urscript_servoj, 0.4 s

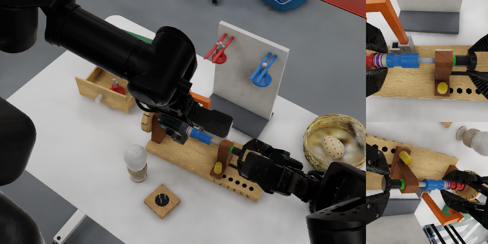R joints -92 -39 143 -66 -36 -39 5, 535 -128 97, 31 75 -59, 81 12 58, 30. L joints -93 9 -107 -84 72 72 7, 514 22 98, 37 6 -93, -92 -14 -37, 24. Camera 18 -325 967, 47 34 -81, 59 -81 0
servoj([-1.6046, -0.6866, 2.4985, -1.1571, -0.6298, -0.6877, 0.0867]) # right
rq_move(174) # right
servoj([-1.6153, 0.1493, -1.8715, -1.4677, 1.2627, 1.2618, 0.1154]) # left
rq_move(189) # left

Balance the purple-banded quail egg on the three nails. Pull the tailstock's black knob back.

servoj([-1.6006, -0.6979, 2.4981, -1.1384, -0.6281, -0.7096, 0.0978]) # right
rq_move(198) # right
servoj([-1.6173, 0.1484, -1.8744, -1.4672, 1.2657, 1.2597, 0.1165]) # left
rq_move(206) # left
